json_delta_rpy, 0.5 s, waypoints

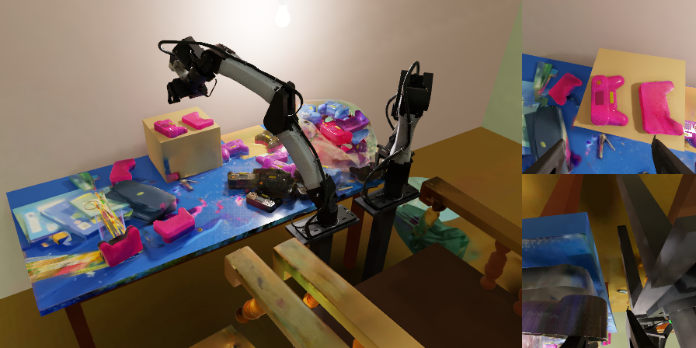R 100 -180 39, -3 48 -88, -99 7 8, 31. L 469 410 317, 69 19 -69, 22 -97 -4, 75. Camera -777 828 864, 72 -42 -55, -50 -86 0

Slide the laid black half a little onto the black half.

{"right": {"position": {"x": 7.0, "y": -16.2, "z": 25.3}, "rotation": {"roll": 0.1, "pitch": -0.3, "yaw": 0.1}, "grip": 0.34}, "left": {"position": {"x": 0.1, "y": 0.0, "z": 0.3}, "rotation": {"roll": 0.0, "pitch": 0.0, "yaw": 0.1}}}
